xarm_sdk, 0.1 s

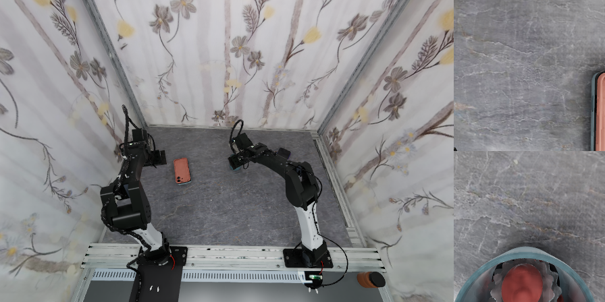R 456 -8 58, 39 24 -89, 54 -84 1, 73. L 384 409 129, 39 11 -92, 26 -96 0, 95. Camera -109 72 891, 60 -3 -80, 1 -100 4
right.set_servo_cartesian([455.5, -8.3, 57.6, 179.5, -27.3, 33.1])
right.set_gripper_position(647)
left.set_servo_cartesian([383.6, 409.2, 129.5, -179.8, -23.8, 15.1])
left.set_gripper_position(843)

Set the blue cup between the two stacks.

right.set_servo_cartesian([455.7, -3.9, 58.6, 180.0, -27.9, 33.3])
right.set_gripper_position(589)
left.set_servo_cartesian([383.5, 409.2, 129.3, -179.7, -23.8, 15.1])
left.set_gripper_position(849)
